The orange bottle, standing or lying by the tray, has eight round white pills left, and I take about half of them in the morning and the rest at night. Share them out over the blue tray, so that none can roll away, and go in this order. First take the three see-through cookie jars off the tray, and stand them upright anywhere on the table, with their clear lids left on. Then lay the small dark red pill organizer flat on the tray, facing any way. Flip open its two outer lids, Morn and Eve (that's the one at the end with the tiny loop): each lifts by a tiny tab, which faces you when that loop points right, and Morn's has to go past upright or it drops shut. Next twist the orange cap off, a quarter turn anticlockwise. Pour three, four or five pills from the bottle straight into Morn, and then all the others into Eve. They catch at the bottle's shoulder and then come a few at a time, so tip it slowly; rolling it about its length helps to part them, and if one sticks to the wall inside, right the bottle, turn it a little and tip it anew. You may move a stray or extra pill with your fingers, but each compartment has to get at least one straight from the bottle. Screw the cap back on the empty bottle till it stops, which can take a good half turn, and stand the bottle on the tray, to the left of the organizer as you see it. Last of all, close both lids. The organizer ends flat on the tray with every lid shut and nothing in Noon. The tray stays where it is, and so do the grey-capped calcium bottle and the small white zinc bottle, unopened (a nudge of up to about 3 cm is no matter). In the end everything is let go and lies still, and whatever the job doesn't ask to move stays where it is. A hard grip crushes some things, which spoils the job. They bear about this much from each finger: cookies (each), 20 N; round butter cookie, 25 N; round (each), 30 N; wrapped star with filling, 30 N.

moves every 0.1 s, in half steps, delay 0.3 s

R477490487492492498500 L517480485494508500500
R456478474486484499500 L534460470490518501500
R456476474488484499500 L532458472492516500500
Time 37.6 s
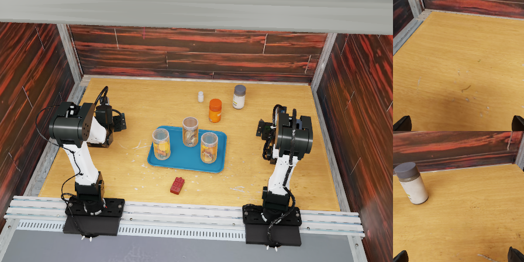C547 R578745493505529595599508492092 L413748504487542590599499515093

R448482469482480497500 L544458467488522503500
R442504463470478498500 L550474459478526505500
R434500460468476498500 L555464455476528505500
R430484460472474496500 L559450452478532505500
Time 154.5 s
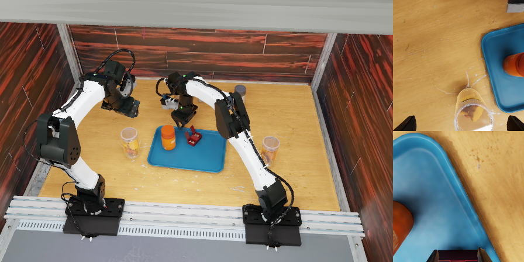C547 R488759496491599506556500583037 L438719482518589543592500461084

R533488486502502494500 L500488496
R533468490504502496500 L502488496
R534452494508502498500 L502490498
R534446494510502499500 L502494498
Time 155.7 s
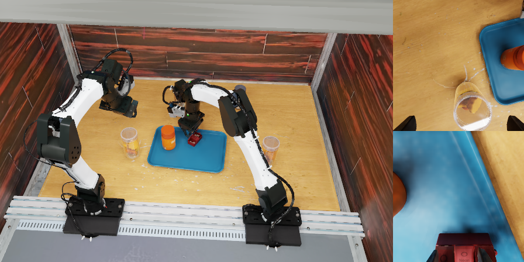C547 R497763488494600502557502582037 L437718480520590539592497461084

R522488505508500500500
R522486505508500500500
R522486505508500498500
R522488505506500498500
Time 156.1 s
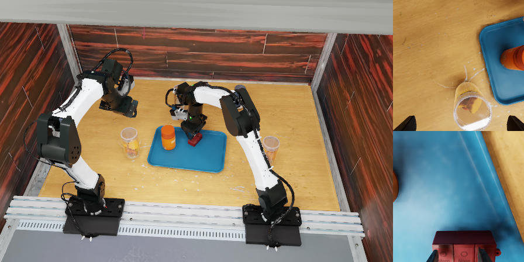C547 R499765487494600502557502582037 L437718480520590539592497461084

R522494505506500498500
R522498503
R522504503
R522508503
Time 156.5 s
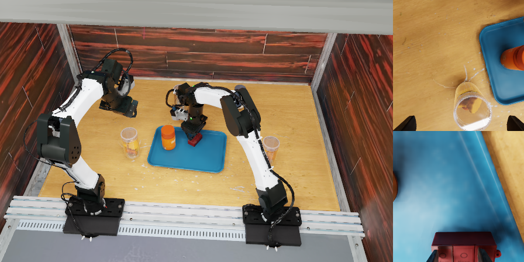C547 R499765487493600504557501582037 L437718480520590539592497461084

R524508501
R524508501
R524508501
R524508501502502494500
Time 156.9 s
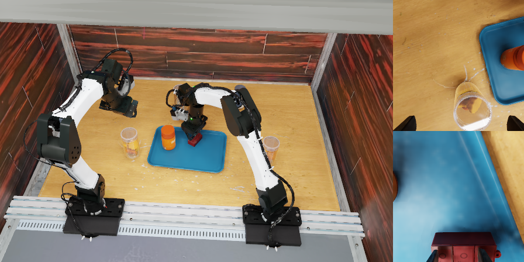C547 R499765487492600504557501582037 L437718480520590539592497461084

R522508501502502494500
R522508501502502494500
R524508501502502494500
R522508501
R522508501
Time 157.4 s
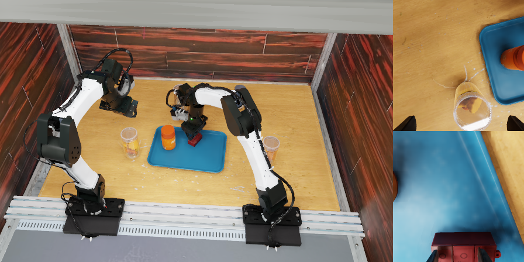C547 R499765487492600505557501582036 L437718480520590539592497461084

R526474496500502494519
R532442492500502494519
R549418481500502494510
R562396470
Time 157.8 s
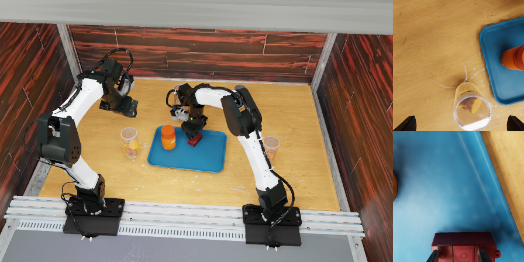C547 R499765487492600505557500582040 L437718480520590539592497461084

R560394470
R558414467
R544454469498498494500
R535484474496498492500
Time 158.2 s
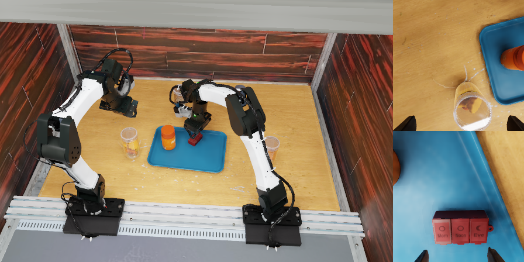C547 R503757486493600505558500582054 L437718480520590539592497461084

R527494480496498492500
R523490485498498494500
R519486489
R519486489
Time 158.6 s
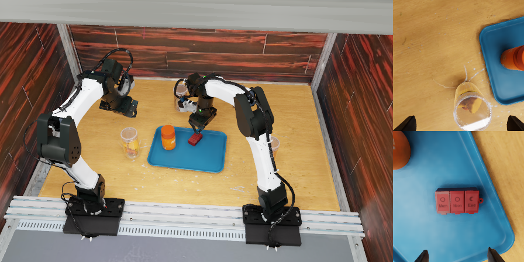C547 R507750483492599507558499582054 L437718480520590539592497461084

R518486491
R512488495
R506492498
hold
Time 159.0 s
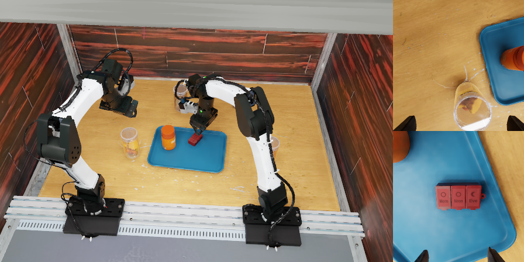C547 R508751482493600505557499582054 L437718480520590539592497461084

hold
hold
hold
hold
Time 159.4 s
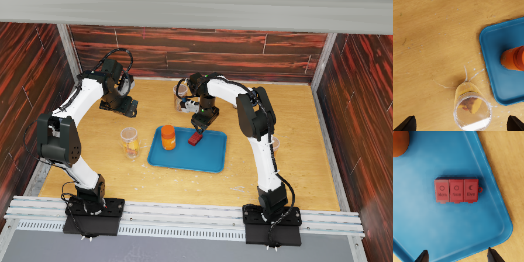C547 R510749482494600506557498582054 L437718480520590539592497461084

hold
hold
hold
hold
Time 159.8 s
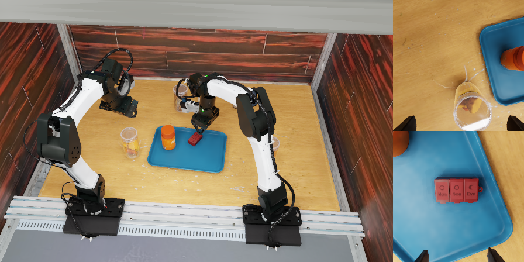C547 R510749482494600506557498582054 L437718480520590539592497461084

hold
hold
hold
hold
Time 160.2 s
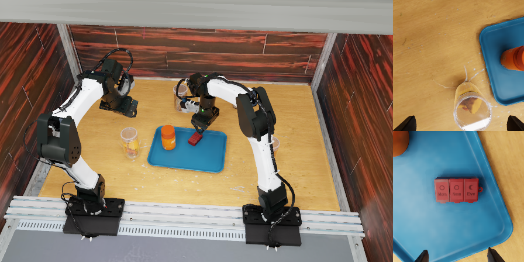C547 R510749482494600506557498582054 L437718480520590539592497461084

hold
hold
hold
hold
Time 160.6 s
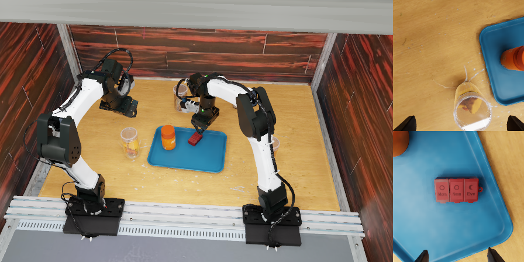C547 R510749482494600506557498582054 L437718480520590539592497461084

done
